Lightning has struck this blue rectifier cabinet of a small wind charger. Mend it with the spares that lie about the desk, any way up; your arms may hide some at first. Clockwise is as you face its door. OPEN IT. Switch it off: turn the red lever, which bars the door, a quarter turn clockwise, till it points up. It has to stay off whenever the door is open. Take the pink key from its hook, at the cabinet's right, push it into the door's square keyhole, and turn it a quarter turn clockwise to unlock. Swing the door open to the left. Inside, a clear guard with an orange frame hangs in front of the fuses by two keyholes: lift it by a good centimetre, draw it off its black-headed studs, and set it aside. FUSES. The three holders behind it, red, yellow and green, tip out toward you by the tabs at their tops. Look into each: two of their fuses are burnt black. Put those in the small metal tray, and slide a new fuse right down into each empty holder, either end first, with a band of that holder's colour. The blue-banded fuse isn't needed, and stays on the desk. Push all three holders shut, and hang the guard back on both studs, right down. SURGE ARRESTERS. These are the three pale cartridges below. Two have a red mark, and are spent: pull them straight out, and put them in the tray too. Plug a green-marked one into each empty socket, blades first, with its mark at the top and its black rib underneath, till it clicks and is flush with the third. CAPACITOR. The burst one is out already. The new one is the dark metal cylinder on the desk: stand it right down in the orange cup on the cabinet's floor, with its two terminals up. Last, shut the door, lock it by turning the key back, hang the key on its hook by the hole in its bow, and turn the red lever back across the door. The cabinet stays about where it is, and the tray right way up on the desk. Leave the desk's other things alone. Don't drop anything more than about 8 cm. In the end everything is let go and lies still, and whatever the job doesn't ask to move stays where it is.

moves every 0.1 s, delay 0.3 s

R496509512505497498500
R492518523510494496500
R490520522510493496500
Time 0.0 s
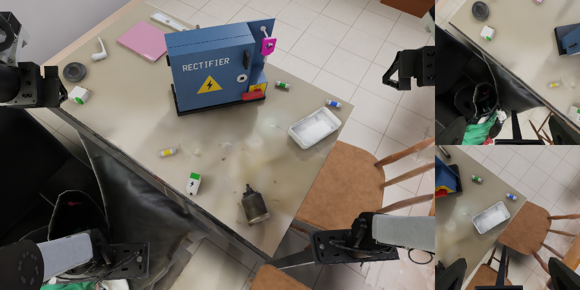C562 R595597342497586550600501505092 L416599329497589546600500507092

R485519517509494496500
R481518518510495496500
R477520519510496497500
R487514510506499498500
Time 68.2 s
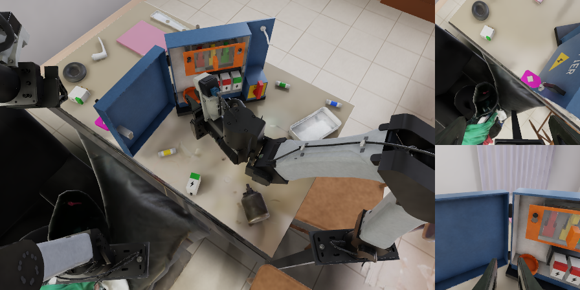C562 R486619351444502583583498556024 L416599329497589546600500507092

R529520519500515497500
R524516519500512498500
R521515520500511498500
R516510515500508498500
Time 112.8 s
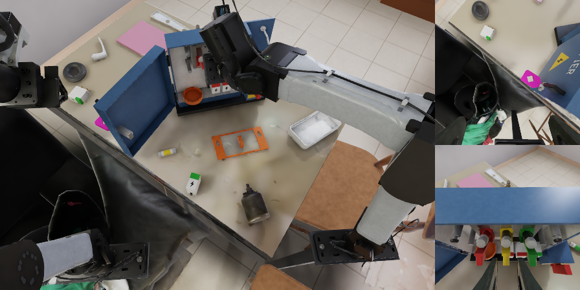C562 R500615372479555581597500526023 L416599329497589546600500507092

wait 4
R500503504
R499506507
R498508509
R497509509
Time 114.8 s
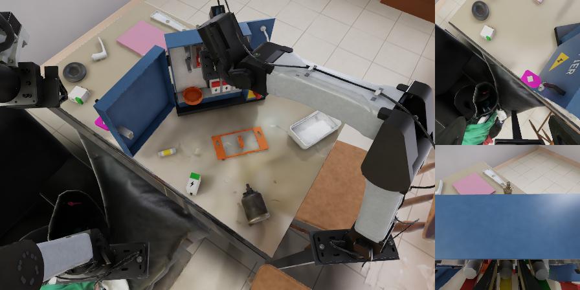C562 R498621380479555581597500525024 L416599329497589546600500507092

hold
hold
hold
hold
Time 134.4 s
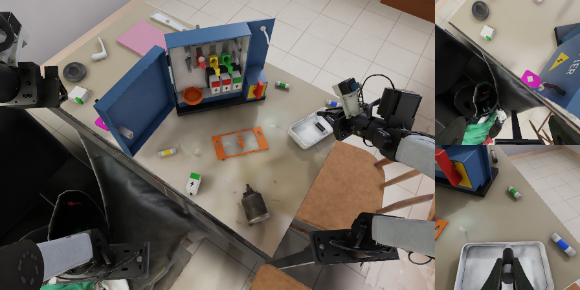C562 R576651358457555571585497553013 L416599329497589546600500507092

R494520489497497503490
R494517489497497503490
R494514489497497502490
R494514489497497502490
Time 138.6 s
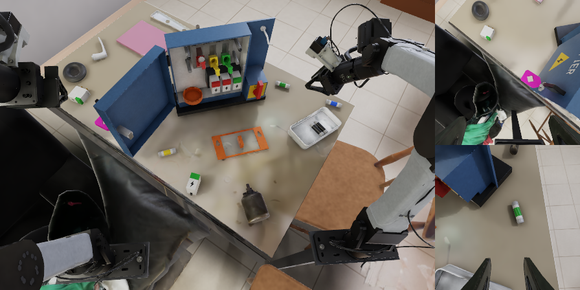C562 R569649385448577537559502581038 L416599329497589546600500507092

R493511519501490494500
R494511517501491495500
R493513516501491495500
R493514513500492496500
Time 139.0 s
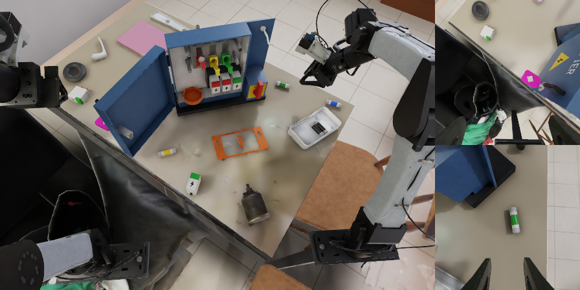C562 R566652392449581527549502587038 L416599329497589546600500507092

R494513512500492496500
R494512512501493496500
R494512513501493496500
R494512511500493496500
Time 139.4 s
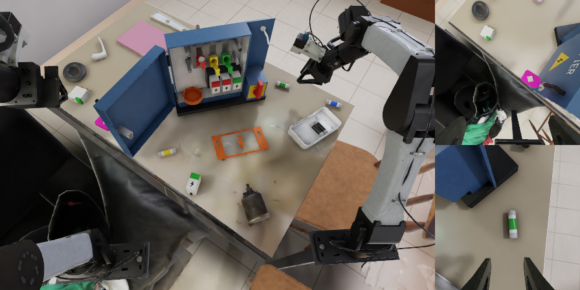C562 R565654395449583522543502590038 L416599329497589546600500507092

R495511510500494497500
R496509508501496498500
R497507507502497498500
R497507506501498498500
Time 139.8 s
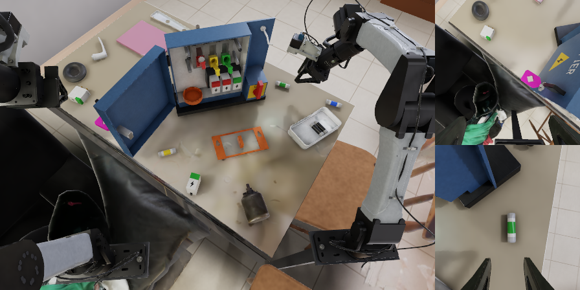C562 R564656396450585518538502593038 L416599329497589546600500507092

R497507506
R497507506
R498506504
R499504503
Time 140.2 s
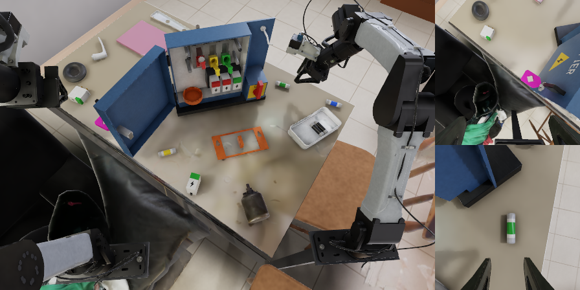C562 R564656397450585518537502593038 L416599329497589546600500507092

R500501503
hold
hold
hold
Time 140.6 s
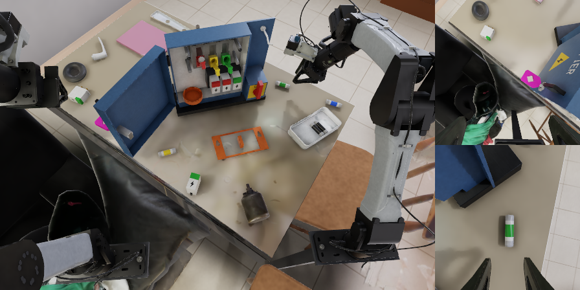C562 R563658398451585517535502594038 L416599329497589546600500507092

hold
R497509500
R495517501500502501500
R493523501
R494528494495503500500
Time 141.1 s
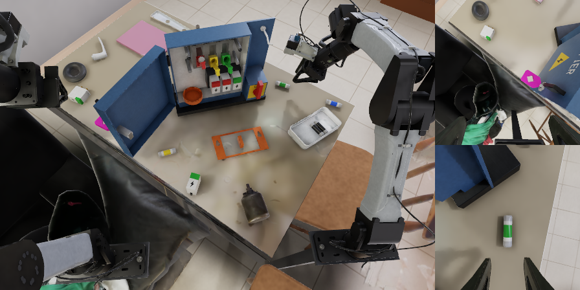C562 R563658399451585518535501594038 L416599329497589546600500507092

R496525493495503500500
R497523493495503500500
R498520494495503500500
R498519494495503500500
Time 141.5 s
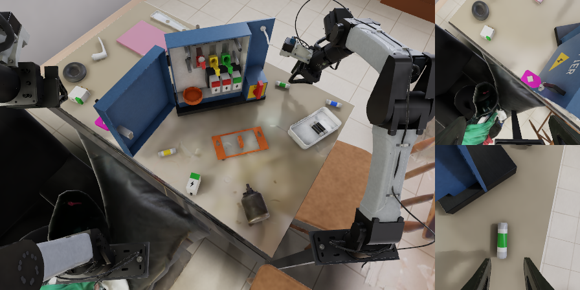C562 R561661401451585521535497594038 L416599329497589546600500507092

R499518494496503501500
R499518493496503501500
R499518493495503501500
R499515493495502500500
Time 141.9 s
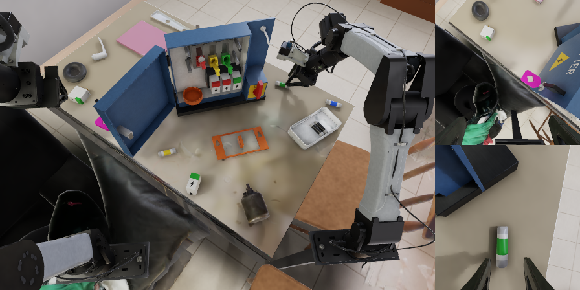C562 R560666402451585521535497594038 L416599329497589546600500507092

R499513493496502500500
R499509493497502500500
R500507494497502501500
R501507493496502501500
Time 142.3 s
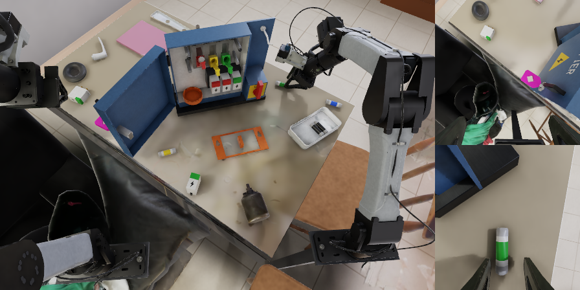C562 R559669402451585520536498593038 L416599329497589546600500507092

R501506493496502501500
R501506494497502500500
R501504496
hold
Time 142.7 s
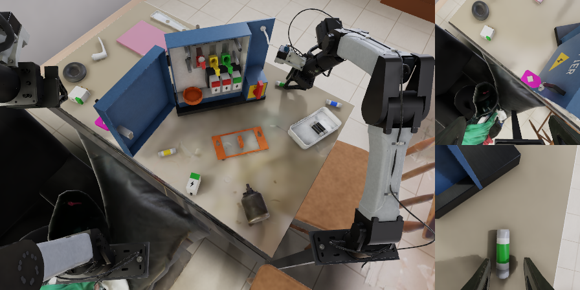C562 R559670401451585520536499593038 L416599329497589546600500507092

hold
hold
R501499500500500500462 L515497502500501496500
R501499500500500500462 L529494505499502493500
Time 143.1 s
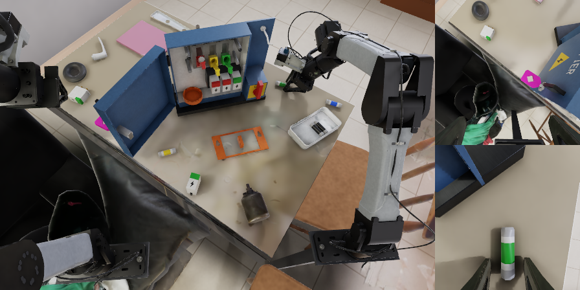C562 R559671400451585519537501593038 L416599329497589546600500507092

R501499499500500500487 L540491507499503490500
R501487499500500500488 L543489510500501488500
R501476499500500500488 L544490509500500486500
R500466501501500500488 L543490508499500486500
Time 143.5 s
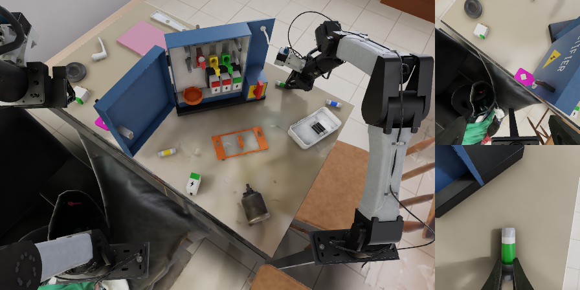C562 R559671400451585519538501593013 L421599329501590545600497504092

R502456501506499502490 L544491508499500485460
R503446501511499504490 L545492508499500484460
R503442496512498506490 L544493507498500484461
R498443487514496510490 L545493507499501484479
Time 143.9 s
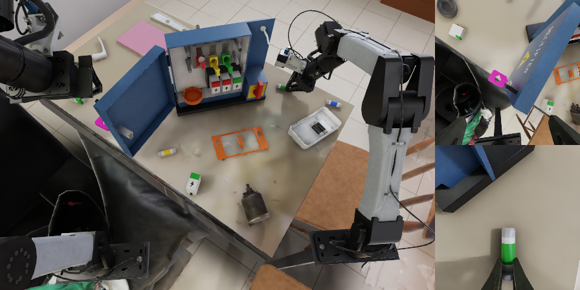C562 R559670396452587513538507592013 L435597331513589543599486500082

R492450481515494513490 L547493508499501484490
R488457477513493514490 L546494507499501485500
R480458476512491515490 L546496506498501485500
R475457476513490515490 L547498506497501485500
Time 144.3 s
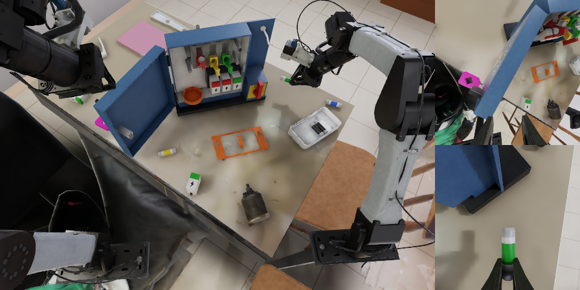C562 R559658393448583520537500593013 L449596333526588541596472498033

R472457476513490515490 L545501504496501486500
R469457474512489516490 L545507502495501487500
R465457473512488516490 L545513501494501487500
R466460473511488516490 L543516499493501488500
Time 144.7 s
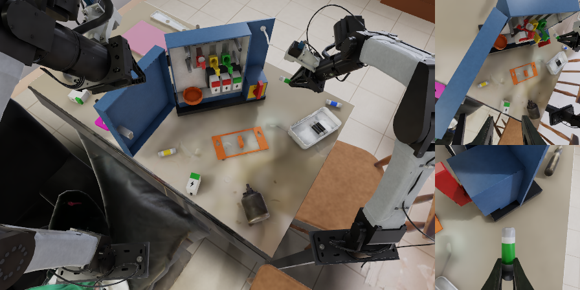C562 R556652387439575524533496594013 L462594335538583541592461494033

R466461472510488516490 L536524496493501490500
R465462471509488516490 L531530493493500492500
R465463471508489516490 L525533489494500494500
R465464469507488516490 L515518489496500496500
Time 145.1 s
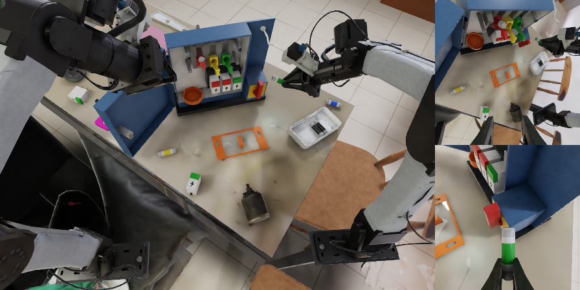C562 R546642378426562526524489596013 L478596337550577539585449492033

R465465468506488516490 L506505490498499497500
R466466469506488515490 L502498494
R466467467505487515490 L502498494
R466469467505487514490 L502499495
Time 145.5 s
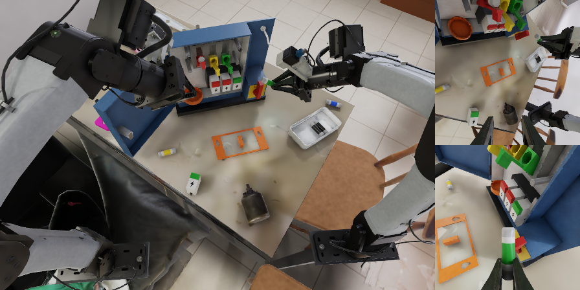C562 R536636370416550523516483597013 L485606336554577534583445494033

R468471467504487514490 L502500495
R467473467503486513490 L502499496
R467474466503486513490 L501499498
R469476467503486512490
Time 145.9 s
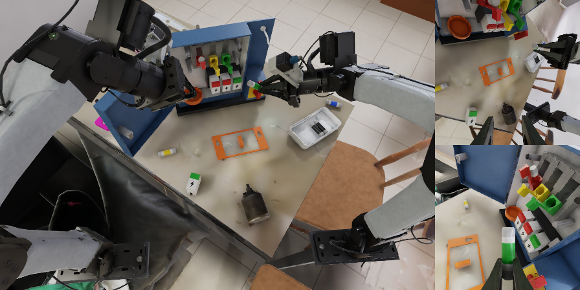C562 R524629362408537515507477597013 L486606335554576535582444495033

R468478467502486512490
R468479470502486511490
R469482471501486510490
R481489480498490506490
